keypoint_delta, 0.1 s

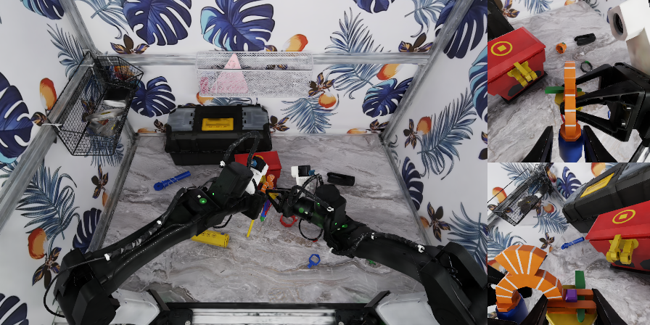R 82 685 436, -77 20 60, 57 63 52, 41. L 43 655 403, 56 65 52, 77 -17 -61, 32. Camera 900, 0 78 63, 100 0 0

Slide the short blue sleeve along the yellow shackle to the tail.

R482511502539583514498525472 L477480483495509493486510496
